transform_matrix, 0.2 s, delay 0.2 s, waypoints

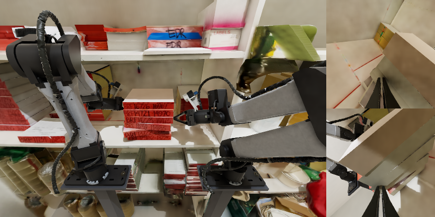R 196 -55 127, 33 90 -29, 75 -44 -49, 7. L 324 181 127, 51 -80 -32, -66 -60 45, 6. Camera -249 2 430, 87 0 -49, 1 -100 0
right matrix: 0.571 0.752 0.330 0.196 0.059 -0.438 0.897 -0.055 0.819 -0.493 -0.295 0.127; gripper: 0.007
left matrix: 0.553 -0.656 0.514 0.324 0.027 -0.603 -0.798 0.181 0.833 0.455 -0.316 0.127; gripper: 0.006

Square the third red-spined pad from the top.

right matrix: 0.534 0.806 0.255 0.189 0.080 -0.348 0.934 -0.043 0.842 -0.478 -0.250 0.136; gripper: 0.008
left matrix: 0.559 -0.672 0.486 0.323 0.025 -0.572 -0.820 0.170 0.829 0.471 -0.303 0.123; gripper: 0.007
